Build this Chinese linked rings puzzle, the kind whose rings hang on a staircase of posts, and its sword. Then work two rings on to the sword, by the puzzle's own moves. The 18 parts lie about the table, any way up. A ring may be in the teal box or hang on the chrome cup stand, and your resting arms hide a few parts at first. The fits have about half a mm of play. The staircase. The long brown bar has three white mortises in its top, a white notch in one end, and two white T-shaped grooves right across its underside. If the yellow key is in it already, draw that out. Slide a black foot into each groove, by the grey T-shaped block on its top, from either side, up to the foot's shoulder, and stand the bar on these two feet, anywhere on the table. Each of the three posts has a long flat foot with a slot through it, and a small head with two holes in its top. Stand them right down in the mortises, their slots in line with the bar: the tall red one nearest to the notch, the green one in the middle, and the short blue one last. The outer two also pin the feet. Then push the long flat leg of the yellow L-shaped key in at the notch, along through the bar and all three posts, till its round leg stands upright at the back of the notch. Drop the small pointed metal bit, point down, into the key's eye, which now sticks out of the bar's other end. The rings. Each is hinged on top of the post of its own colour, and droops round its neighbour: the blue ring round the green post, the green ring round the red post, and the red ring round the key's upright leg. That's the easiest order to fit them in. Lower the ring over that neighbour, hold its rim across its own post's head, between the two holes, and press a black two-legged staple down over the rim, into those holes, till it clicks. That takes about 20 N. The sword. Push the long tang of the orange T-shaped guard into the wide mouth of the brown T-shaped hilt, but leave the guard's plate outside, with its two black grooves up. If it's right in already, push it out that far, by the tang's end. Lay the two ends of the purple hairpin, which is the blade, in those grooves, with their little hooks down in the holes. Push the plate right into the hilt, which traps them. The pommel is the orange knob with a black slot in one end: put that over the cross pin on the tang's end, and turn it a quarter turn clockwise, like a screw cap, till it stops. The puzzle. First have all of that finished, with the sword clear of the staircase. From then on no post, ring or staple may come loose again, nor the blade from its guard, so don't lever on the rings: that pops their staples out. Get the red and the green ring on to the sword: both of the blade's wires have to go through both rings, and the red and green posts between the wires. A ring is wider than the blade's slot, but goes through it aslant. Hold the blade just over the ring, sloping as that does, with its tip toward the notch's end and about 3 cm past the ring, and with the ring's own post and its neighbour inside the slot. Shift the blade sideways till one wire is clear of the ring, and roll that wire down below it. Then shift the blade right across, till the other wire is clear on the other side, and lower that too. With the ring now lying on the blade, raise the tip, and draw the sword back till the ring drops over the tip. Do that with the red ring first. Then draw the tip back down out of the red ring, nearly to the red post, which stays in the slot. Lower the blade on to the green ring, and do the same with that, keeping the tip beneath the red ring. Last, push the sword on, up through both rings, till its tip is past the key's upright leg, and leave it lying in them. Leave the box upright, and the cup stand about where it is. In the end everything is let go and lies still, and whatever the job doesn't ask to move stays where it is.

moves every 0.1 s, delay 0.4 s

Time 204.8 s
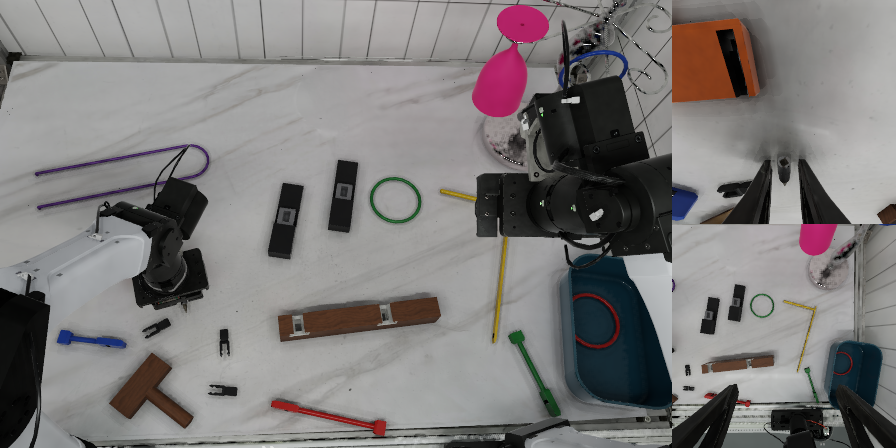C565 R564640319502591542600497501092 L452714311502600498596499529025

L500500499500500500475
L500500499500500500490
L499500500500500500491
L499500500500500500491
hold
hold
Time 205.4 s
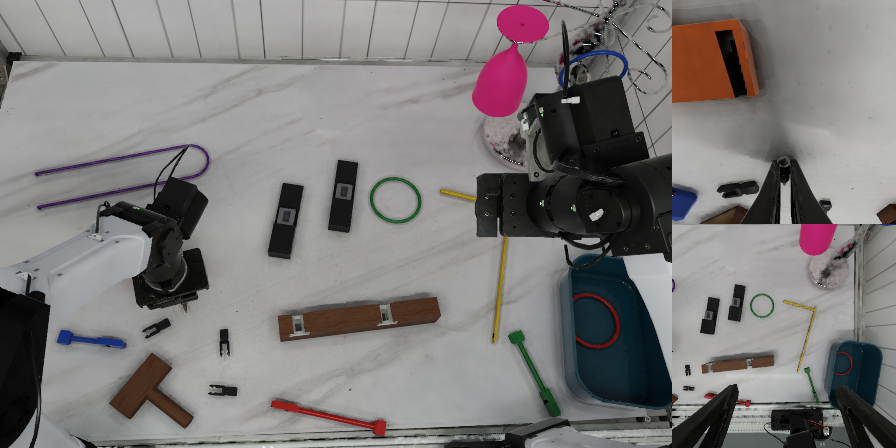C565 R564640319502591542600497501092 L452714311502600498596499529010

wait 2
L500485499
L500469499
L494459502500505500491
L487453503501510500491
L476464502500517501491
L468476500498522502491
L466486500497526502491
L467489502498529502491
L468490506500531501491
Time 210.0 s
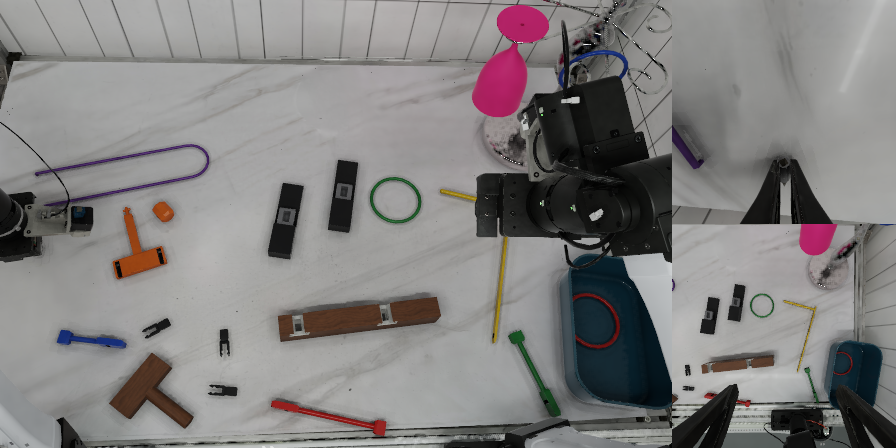C565 R565640319502591542600497501092 L392713333497600501518502402010

L501503496
L501503496
L501503496
L501503496
R494510498500491500500 L501503496499500500518
R488520496500483501500 L501503496499500500518
R482526493501476502500 L501502497499500500515
R478521494504473503500 L502502494
R475518497506471504491 L501493494
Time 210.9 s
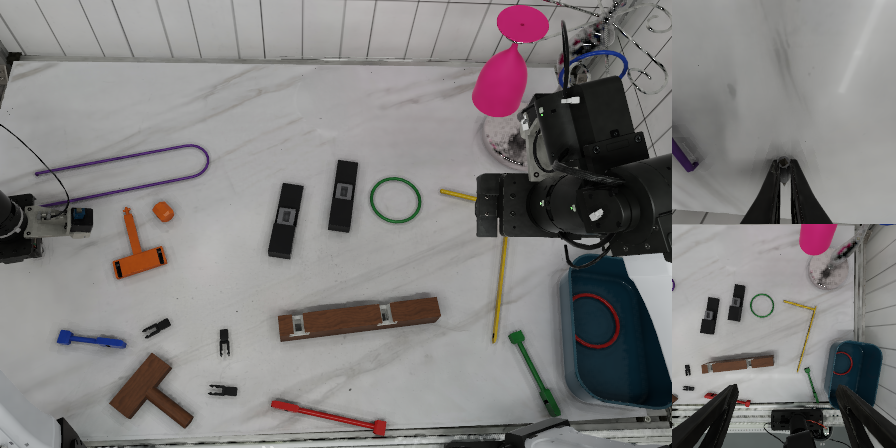C565 R564641319503591542600497501092 L392714332498600500518501402011

R474518498506470505491 L501485494
R474520499506469505489 L502477494
R473520498505469505493 L501468496
R473519498506469505489 L499456503
R472518497506468506493 L498445507504501502500
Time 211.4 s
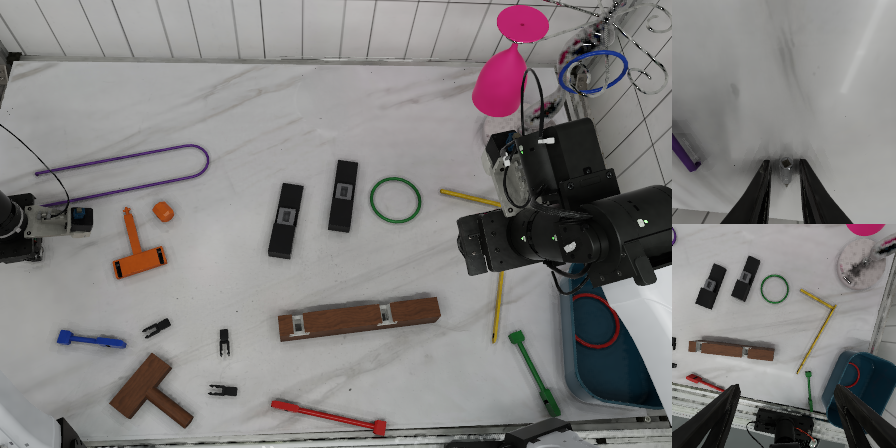C565 R561654315493592538596496527086 L392714332498600501518502402027

R472519496505468506490 L498451507505501502500
R472519496505468506493 L498462505504501502500
R472519495505468506489 L500474502503501502500
R472521495505468506492 L500480503503501502500
R472522494504468506489 L499480505504500502500
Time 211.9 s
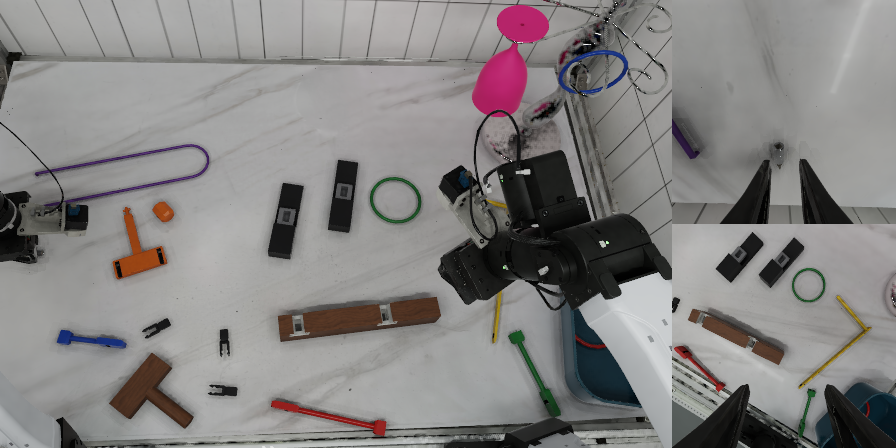C565 R554666312478592532581499558070 L392708330500600496519496402027

R472524494503468506493 L498481506505500502500
R472524494503468506492 L498482507505500502500
R472524493503469506495 L498485506504501502500
R473524493503469506500 L499492504
R474523492502470506500
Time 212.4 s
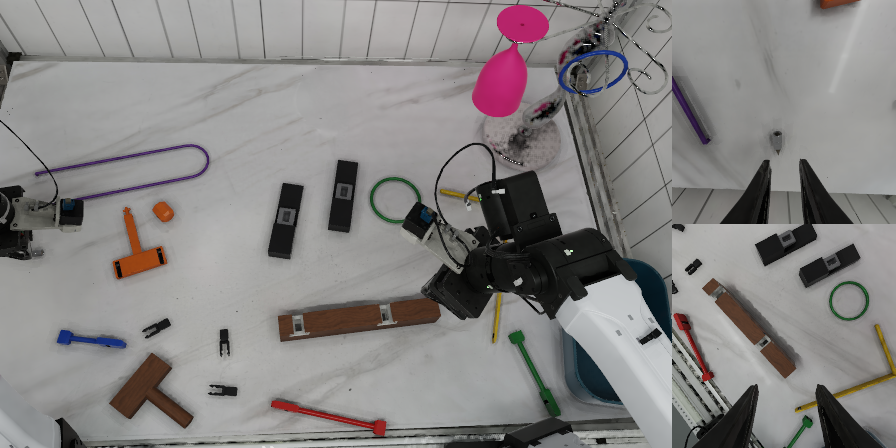C565 R547677310466591523556500583053 L393704330500600495518495402027

R480514494502478506500 L501502499
R481512494501480506500 L501502500
R482511493501481506500 L500502500
R483512493500482505500 L500502500
R485512491499484505500 L500502500
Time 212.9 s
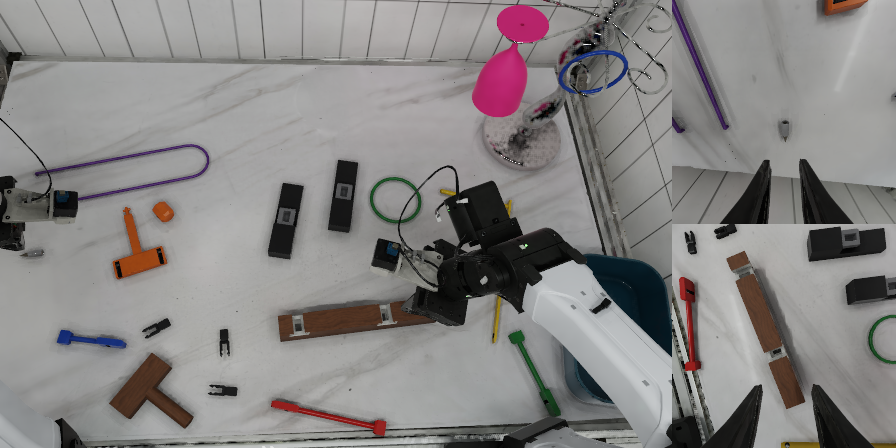C565 R540689307458590510524500597047 L392700331498600500518500402027

R487509492499486505500 L500502500
R488508492498488505500 L500502500
R491505492498491505500 L500502500
R491505492497492504500 L500502500
R491505491497492504500
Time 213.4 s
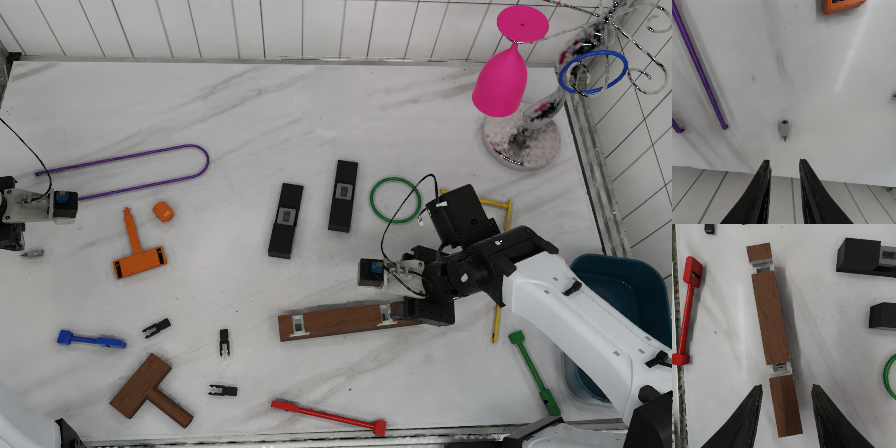C565 R536694307455589503504498600047 L392700331498600500518500402027

R490506491497491504500 L500502500
R490506491497491504500
R492503492497493504500 L500502500
R494501492496495504500
R495500493496497504500
